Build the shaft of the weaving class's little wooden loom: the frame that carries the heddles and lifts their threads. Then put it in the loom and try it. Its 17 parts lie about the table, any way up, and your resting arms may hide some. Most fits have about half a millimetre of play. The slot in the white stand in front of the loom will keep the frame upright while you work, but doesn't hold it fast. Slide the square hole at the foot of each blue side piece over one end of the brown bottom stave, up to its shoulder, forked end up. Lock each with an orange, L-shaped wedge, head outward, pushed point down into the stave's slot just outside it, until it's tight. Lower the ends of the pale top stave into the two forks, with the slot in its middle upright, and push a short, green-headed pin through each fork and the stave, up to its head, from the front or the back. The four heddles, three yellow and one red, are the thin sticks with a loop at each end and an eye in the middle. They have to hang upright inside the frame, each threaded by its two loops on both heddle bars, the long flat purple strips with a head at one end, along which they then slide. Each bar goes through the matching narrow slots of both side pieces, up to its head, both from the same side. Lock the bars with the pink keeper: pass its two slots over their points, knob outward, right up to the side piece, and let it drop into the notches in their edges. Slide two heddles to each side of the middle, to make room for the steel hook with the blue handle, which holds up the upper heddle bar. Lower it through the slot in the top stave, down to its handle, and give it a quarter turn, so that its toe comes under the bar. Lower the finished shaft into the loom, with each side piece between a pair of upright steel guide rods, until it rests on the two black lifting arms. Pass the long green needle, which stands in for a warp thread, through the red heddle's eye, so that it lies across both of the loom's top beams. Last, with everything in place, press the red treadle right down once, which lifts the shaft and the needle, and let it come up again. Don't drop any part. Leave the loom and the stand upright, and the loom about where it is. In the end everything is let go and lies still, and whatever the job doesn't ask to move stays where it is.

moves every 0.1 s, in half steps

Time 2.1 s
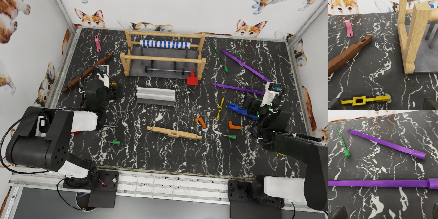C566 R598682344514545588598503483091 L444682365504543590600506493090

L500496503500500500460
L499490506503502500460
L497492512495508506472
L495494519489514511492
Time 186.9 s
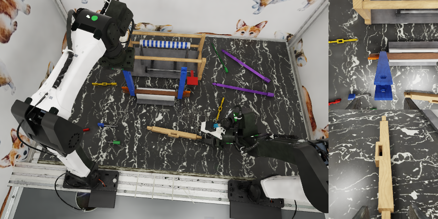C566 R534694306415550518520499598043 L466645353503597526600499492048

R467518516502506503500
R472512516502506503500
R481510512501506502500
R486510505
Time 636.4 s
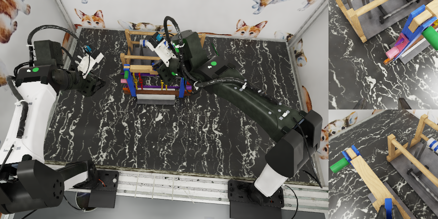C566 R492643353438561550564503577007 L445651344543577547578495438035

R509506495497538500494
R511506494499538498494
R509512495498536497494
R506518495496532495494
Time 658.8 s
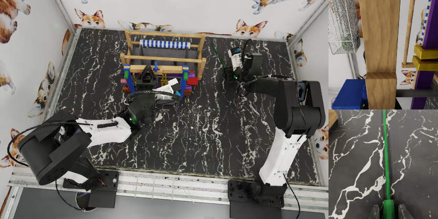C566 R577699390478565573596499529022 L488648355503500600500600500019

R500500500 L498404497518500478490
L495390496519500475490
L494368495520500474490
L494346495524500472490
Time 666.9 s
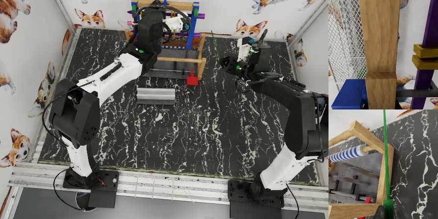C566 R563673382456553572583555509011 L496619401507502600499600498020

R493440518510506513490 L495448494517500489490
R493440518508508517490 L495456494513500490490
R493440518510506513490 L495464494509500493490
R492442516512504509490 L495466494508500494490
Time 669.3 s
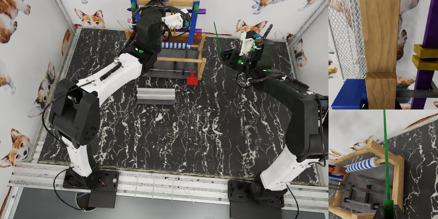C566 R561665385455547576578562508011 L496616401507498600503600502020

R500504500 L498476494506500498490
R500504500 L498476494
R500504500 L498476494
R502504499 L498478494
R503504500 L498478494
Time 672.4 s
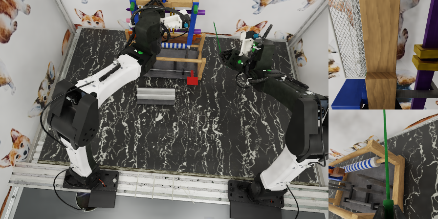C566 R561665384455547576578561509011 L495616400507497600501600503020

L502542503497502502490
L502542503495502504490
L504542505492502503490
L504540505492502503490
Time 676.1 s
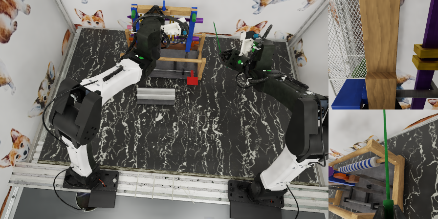C566 R561665384455547576578561509011 L495624400507500600500600500020

L501514502
L502518503
L502520503
L502522503
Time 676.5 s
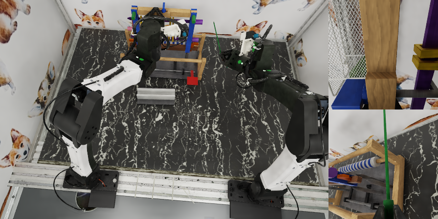C566 R561665384455547576578561509011 L495626400507500600500600500020

L502524503502502499490
L502522503
L502522503
L504518502
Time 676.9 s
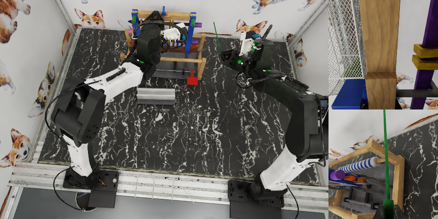C566 R561665384455547576578561509011 L495629400507500600500600500020

L504516502
L502516503
L502518503
L502522503
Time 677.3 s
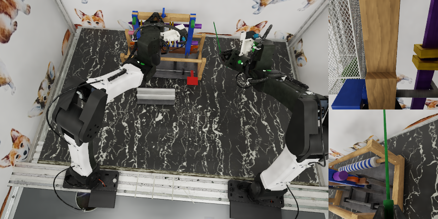C566 R561665384455547576578561509011 L495631400507499600501600501020

L504524502498500501490
L504522502
L502516503
L501512504
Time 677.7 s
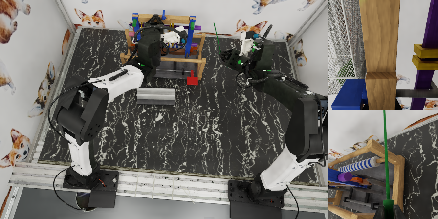C566 R561665384455547576578561509011 L495633400507500600501600500020

L501508502
L501508502
L501508502
L501506502
L501506502
L501506502
L501506502
L501506502
L503504500
L503500498
L503502498
L503506498
L504512499
L504518499
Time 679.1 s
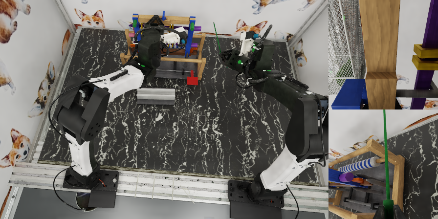C566 R561665384455547576578561508011 L495634400507499600501600500020

L506516501
L504518499
L504516499
L503510498
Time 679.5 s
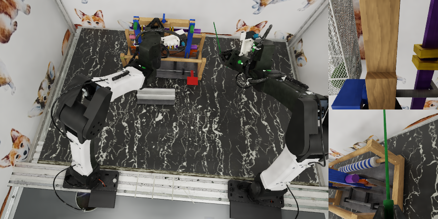C566 R561665384455547576578561508011 L495637401507500600500600500020

L504512499
L504514499
L504514499
L503516498
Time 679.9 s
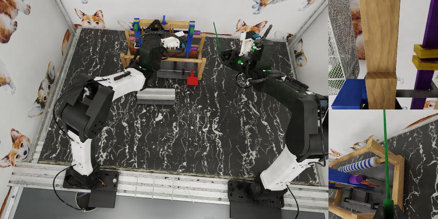C566 R561665384455547576578561508011 L495639401508500600500600500020

L502516499
L502514499
L503514500
L504516499
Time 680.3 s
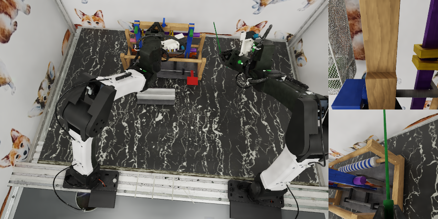C566 R561665384455547576578561508011 L495642401508500600500600500020

L502514499
L503516498
L503516498
L503514500
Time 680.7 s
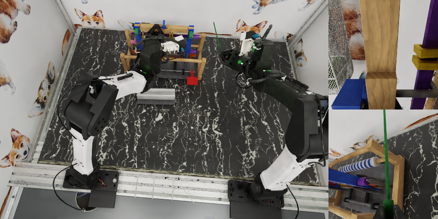C566 R561665384455547576578561508011 L495644401508500600500600500020

L503516500
L503516498
L503514498498500501490
L503514498497500502490
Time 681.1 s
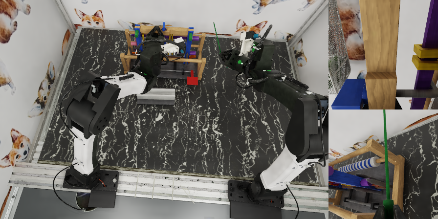C566 R561665384455547576578561508011 L495646401508500600500600500020

L503518498495500504490
L502522499494500505490
L503528498492500506490
L503534498491500507490
L502540499489500509490
L502546499487500510490
L503550498486500511490
L502556499484500512490
L502562499483500513490
L502568496481500515490
L502566496481500515490
L500566497481500515490
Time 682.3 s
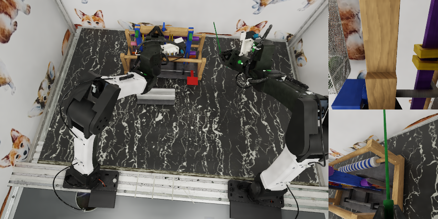C566 R561665384455547576578561508011 L495647401508500600501600500020

L502566499481500515490
L502566499481500515490
L502566499481500515490
L502566499479500516490
L502566496479500516490
L500564497481500515490
L500566497481500515490
L500564497481500515490
L502566496479500516490
L503566498479500516490
L500566497479500516490
L500564497479500516490
L500564497479500516490
L502566499479500516490
L500564497479500516490
L500564497479500516490
L500566497479500516490
L500566497479500516490
L500566497479500516490
L500566497479500516490
L503564498479500516490
L500564497481500515490
L500562497481500515490
L500562497481500515490
L502552499484500512490
L500540500487500510490
L500540500487500510514
L500540500487500510514
L500540500487500510513
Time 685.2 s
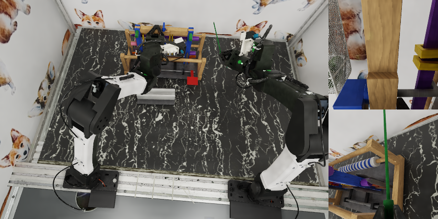C566 R561665384455547576578561508011 L495646401508499600501600501032

L500542500487500510500
L500542500487500510500
L500538500487500510500
L498522497491500507500
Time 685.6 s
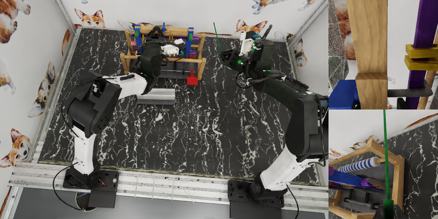C566 R561665384455547576578561508011 L495648401508500600500600500033

L496508495492500506500
L496504488494500505500
L495500481494498505500
R499498498 L494500469494498505500
R500498497 L493500462494498505500
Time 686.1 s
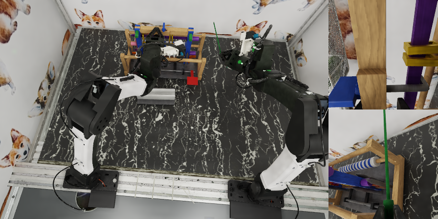C566 R561665384455547576578561508011 L495648399507500600500600500033

R499478496497500500490 L492500453494498505500
R501458494494500499490 L491500449495498504500
R492432486495502496490 L491496446
R482400484499506493490 L492488448500498500500
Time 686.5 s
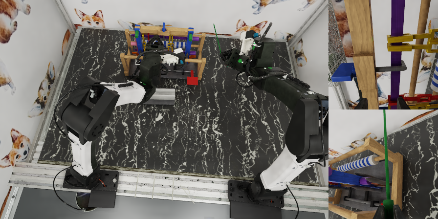C566 R562664384457551574579561505011 L495652391508504600497600496033

R481406482504504492490 L490470465
R465406469505502491490 L489456473509496495500
R458416456503500490490 L490452477511496494500
R455422449500500490490 L490456475509498495500
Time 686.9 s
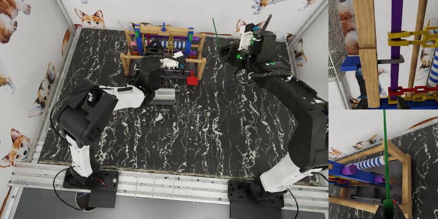C566 R556655380459552575582557505011 L495650387508502600499600498033

R452420438501500489490 L487468480503502490500
R456420433503500488490 L481474485496506485500
R460428432503502488490 L480480490492508481500
R461440427500504487490 L481492485487512477500
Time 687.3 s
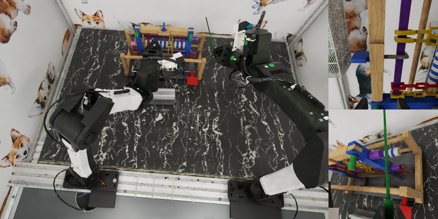C566 R547645371460554574585552508011 L493649384510502600505600498033

R461454421497504487490 L477504483483512475500
R464466421494506489490 L476514478480512478500
R464464424495508494490 L478514479479512476500
R463462430495512496490 L476512478479514473500
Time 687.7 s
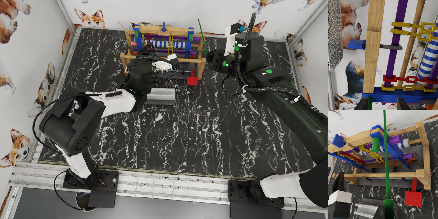C566 R538640361463556574588547509011 L490651382515508599516598490033

R459458431497514500490 L474514480478514472500
R453460433498516504490 L471512482477516470500
R449458438501518507490 L473510485477516470500
R450458445500520510490 L475508487477518470500
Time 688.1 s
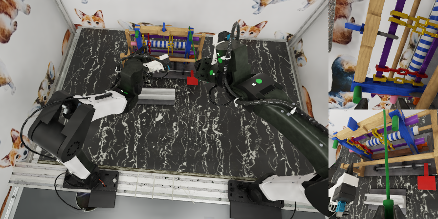C566 R527638351464558573588547506011 L484653381521514597528594480033

R446468456500522513490 L479506489479520470500
R443474466501524517490 L479506489479520470500
R439482474502526519490 L479504489479522470500
R457488488501522514490 L487500490483518478500
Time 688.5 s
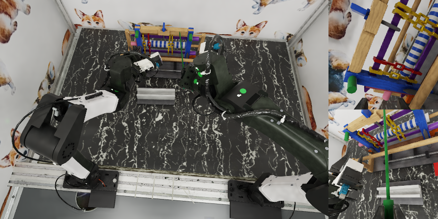C566 R516638344466558574586551500011 L479654381529518594539587471033

R453490488502522519490 L486496488483520478500
R448486485504522522490 L485496487484522477500
R432482477507520525490 L476494488482522474500
R426494476506518524490 L474486490484522472500
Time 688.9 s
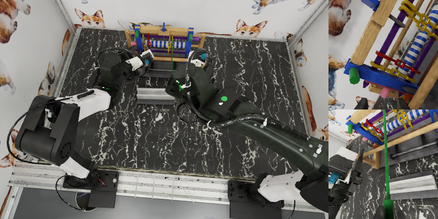C566 R506641339467556576583556495011 L475654382538519591546581464033

R429506484506520524490 L480478490484524472500
R435514488506520524490 L483470491485524471500
R456502496506518518490 L493472491488520479500
R461510505508514517490 L491478492487520477500
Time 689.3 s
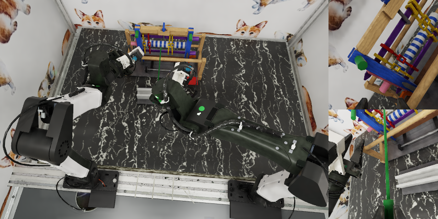C566 R495647336466554577578562491011 L470654382546520586553572455033

R461522512508512514490 L488486494483520475500
R450540514508508514490 L476494498479520473500
R461536508505506509490 L484496499484516479500
R466538509506504508490 L491502502484516479500
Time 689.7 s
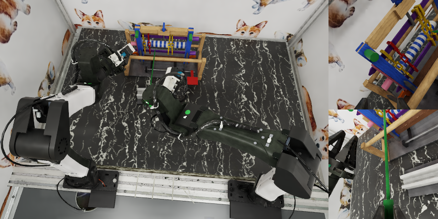C566 R488654338466551579576564491011 L466653382553519583557564448033

R473526511508504507490 L494508505482516481500
R474526512509502508490 L489502509485514481500
R475530510506502505490 L485496509489512483500
R481524508505500504490 L489494506491510485500
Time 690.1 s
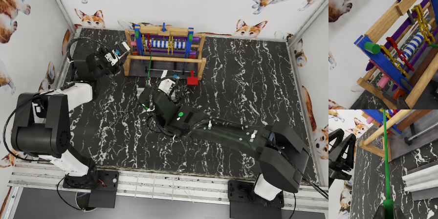C566 R485660340465549580574567492011 L464655383558520579560556442033

R482514503507500502490 L495492504493510488500
R486506505505500504490 L494494505493508491500
R491504507505500504490 L492496506494506492500
R493504511504500505490 L489500506492504493500
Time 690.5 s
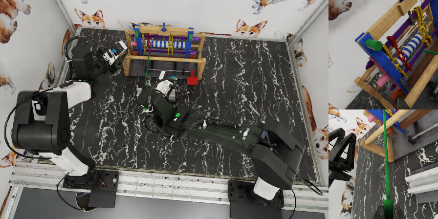C566 R483661341463546581572569493011 L463656384561519577561552439033

R495504514 L488506507492504493500
R497506515501500504490 L488506507494504495500
R496508511 L489502506494504495500
R498504507 L494496505496504495500
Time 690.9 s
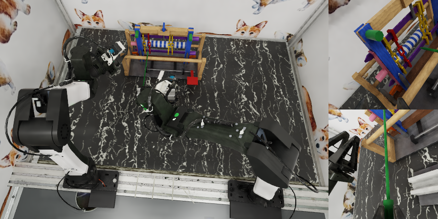C566 R482662343462545581571570494011 L461658384561521576561549438033

R498500504 L498490504
L498490504
L498492504
L497492502
L495492504
L495492504
L495492504
L498492504
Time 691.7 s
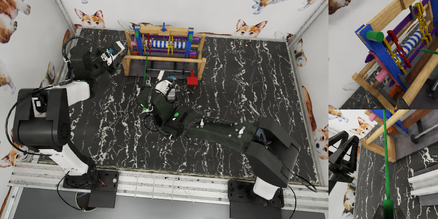C566 R481663343462545581571570494011 L461658384562520576561548437033

L498492504
L497496502
hold
hold
hold
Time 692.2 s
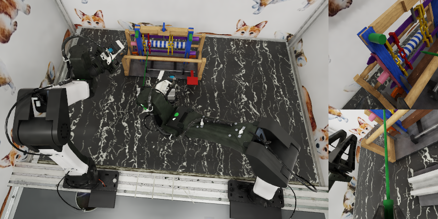C566 R481663343462545581571570494011 L461657385562519576561549438033

hold
hold
hold
L502504499
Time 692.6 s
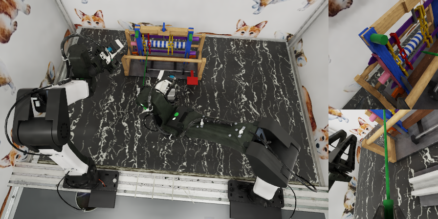C566 R481662343462545581571570494011 L461656385563519575561548437033

hold
hold
hold
hold
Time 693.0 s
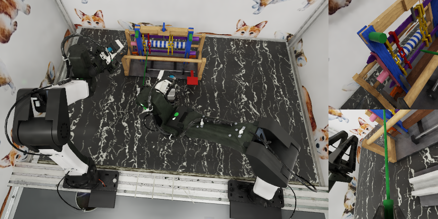C566 R481662343462545581571571494011 L461657385563520575561547436033

hold
R498496501
R497494502501500502490
R496496505
R499502506
R497500512502498503490
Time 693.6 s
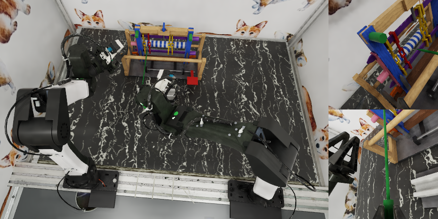C566 R481662344462544581570571494011 L461657385563520575561547436033

R493492518504498505490
R493494521504498505490
R494498522504498505490
R496504521
